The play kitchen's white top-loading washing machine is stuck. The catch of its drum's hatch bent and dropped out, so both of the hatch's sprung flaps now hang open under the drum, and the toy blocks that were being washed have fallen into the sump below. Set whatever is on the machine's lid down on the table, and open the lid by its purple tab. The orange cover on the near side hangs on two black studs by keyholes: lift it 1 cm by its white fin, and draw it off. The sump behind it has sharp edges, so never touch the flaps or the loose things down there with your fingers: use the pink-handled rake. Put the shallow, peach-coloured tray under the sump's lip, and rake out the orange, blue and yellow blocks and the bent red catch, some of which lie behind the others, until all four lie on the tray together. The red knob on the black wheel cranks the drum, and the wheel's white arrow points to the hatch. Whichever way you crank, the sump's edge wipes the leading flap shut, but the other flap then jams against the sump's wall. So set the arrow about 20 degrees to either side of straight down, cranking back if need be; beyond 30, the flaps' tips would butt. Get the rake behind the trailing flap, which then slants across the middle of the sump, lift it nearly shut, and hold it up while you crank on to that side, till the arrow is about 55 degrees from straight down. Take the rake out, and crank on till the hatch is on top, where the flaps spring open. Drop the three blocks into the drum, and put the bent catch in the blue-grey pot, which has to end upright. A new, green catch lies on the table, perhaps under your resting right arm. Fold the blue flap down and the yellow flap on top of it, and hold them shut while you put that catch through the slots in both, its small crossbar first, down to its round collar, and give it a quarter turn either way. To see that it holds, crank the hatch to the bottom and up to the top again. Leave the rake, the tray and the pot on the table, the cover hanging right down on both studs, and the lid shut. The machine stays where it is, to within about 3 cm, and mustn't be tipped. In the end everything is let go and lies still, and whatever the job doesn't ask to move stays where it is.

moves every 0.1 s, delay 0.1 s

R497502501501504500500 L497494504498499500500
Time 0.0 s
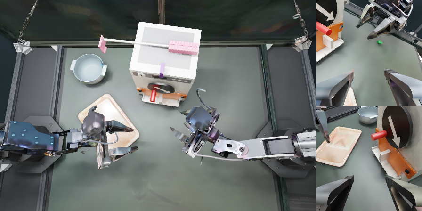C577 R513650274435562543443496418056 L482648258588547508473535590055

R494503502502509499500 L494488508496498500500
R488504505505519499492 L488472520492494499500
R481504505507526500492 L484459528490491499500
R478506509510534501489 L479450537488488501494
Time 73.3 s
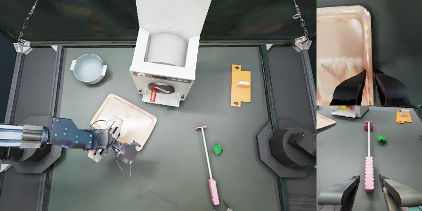C577 R548669208489551585401500487033 L459677261504600506548492587010

L539501485500488500491
L540501485500488500491
L539501486500488500491
L540500486500488500491
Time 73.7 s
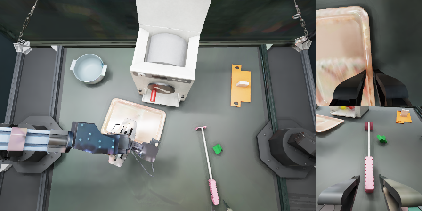C577 R548669208489551585401500487033 L472677258502600507531492595010

L538500486500490499491
L534500487500493499491
L528500488500496499491
L523499489500498499491
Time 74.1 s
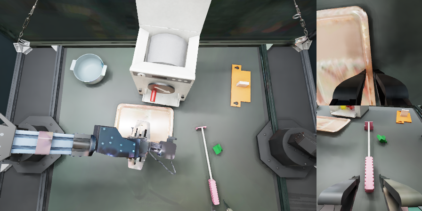C577 R548669208489551585401500487033 L484678256501600508517492598010

L519499489
L517499490
L514499490500502499491
L513499490
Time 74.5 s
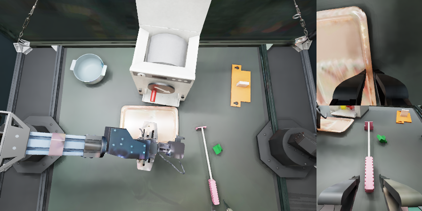C577 R548669208489551585401500487033 L489678255501600508515492599010

L510499490
L510499489
L511499489
L511499490
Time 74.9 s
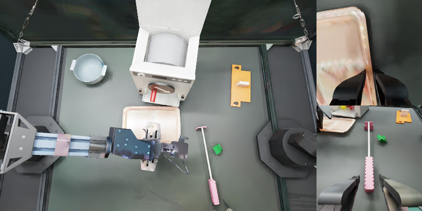C577 R548669208489551585401500487033 L491678255500600508514492599010

L509498490500503498491
L506499490499503499491
L506498490499503498491
L505499490500503498491
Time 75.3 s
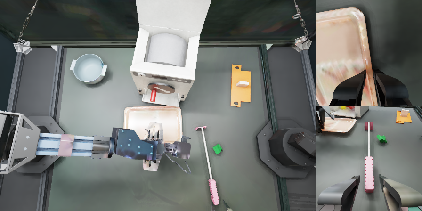C577 R548669208489551585401500487033 L492678255500600508514492599010

L504499490500503499491
L505498490500503498491
L504499491499503498491
L504498491499503498491
L504499490500503498491
L503499490500503499491
L503499491499503499491
L504498491499503498491
L504498491500503498491
L504498491500503498491
R499502503 L504499492500504499491
R499504505 L505498494500505499491
R498508511 L505500498500508499491
R498512515 L505500501500511499491
R497513517 L507500505500511499491
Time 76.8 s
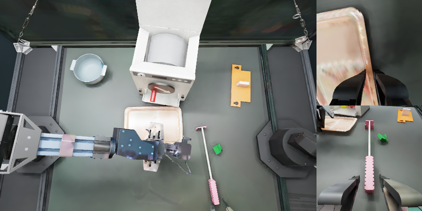C577 R548671210488552585401500487033 L492678255500600508518492598010

R497513517 L508500509500509499491
R498509512 L507499508500506499490
R499509511 L507499510500503499490
R499509511 L506500512
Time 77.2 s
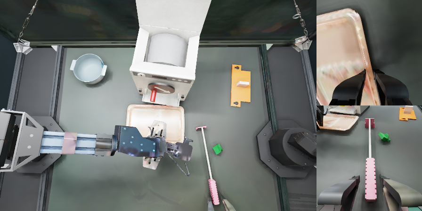C577 R547674214489552585401500487033 L494678257500600507526493596010

R500507509 L505500511
R500506509 L505500512
R500505507 L504501512
R500505507 L504501513
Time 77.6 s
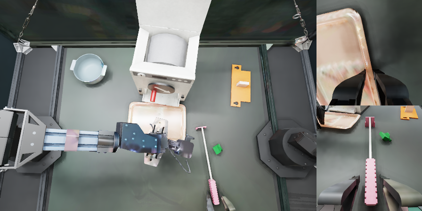C577 R546676215488552584401499487033 L495678259501600507526493596010

R501504505 L503501511
R501504504501501499466 L503501511
R501503504501501499466 L504503511
R501503504501500499480 L503504510
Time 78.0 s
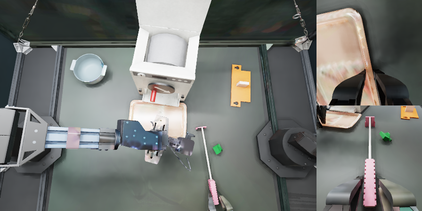C577 R546676216488552584401499487018 L495679261501600507527493596011

R502503504501501499483 L502504510
R501503504501501499483 L502503509
R501503504501501499483 L502502509
R502503504 L502502509501500499520
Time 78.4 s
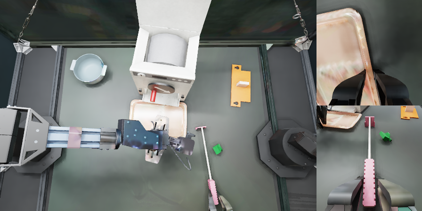C577 R546676216488552584401499487018 L495679261501600507527493596011

R502503504 L502502509501500499520
R502503504 L501501508501500499515
R502503504
R502503504 L501499497
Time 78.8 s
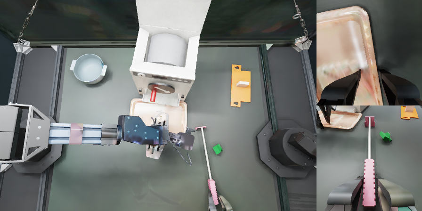C577 R546676216488552584401499487018 L496680264501600508525492597029

R501503504 L500499497
R501503503 L501499498
R501503504 L501499497
R501503503 L501499497
R501503503 L501499497
R501503503 L501499497
R501503503 L500499497
R501503503 L500499497
R501503503 L500499498
R501503503 L500500498
R501502503
R501503503 L500499498
R500503502 L500499498
R501502502 L500499498
R501502502 L500500498
R501498502 L500495498
R501494502 L499490498
R499484502 L498479499500502498500
R497474501 L498467500501504495500
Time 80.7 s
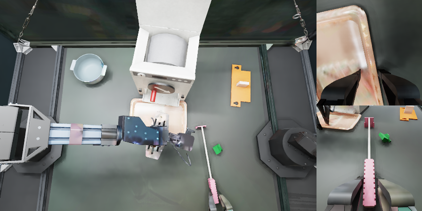C577 R547675217490551586401501488018 L495679264501600508527492596029

R484468501498504501490 L491459504503510489500
R473466503498507502490 L485458507505515483500
R453470506498511503490 L479460510508521476500
R440474508497514504490 L475465512510524471500
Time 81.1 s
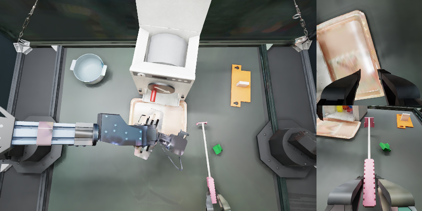C577 R539667219498551586400502496018 L491666267520597512541481589029

R434481512498515503490 L475468513512526469500
R431483514498514503490 L475472515513525468500
R430486516498508503490 L476475518515523469500
R430487519499503503490 L478477520516521469500
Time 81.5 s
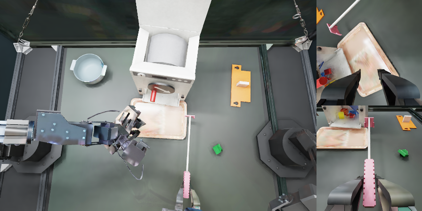C577 R516663226512553584401503513018 L483655271559580513554449566029

R436489519499498504490 L480480520518519471506
R441489519499495504490 L482483519519517472505
R455489513500495504490 L485487520519514475500
R466488507500496505490 L487489522517510476500
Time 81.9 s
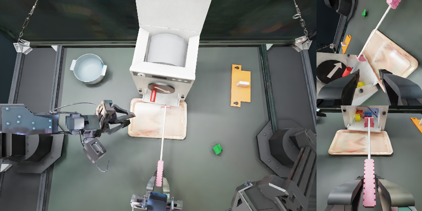C577 R497663235511553584401504510018 L477648277585551511545418535034

R480488500500497505490 L490491523516509478500
R489487496499498505490 L492495523515508480500
R494488494499498504490 L495501522513507481500
R494488494499498504490 L497503522511507481500
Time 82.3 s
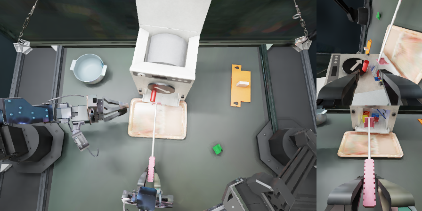C577 R493663236509553584400503509018 L476643285597523508523403510034

R495488494499498504490 L499505520508506482505
R495488494499498504490 L501506520506505483505
R495488494499498504490 L503504516503503487500
R496487495500499504490 L503504513501502490500
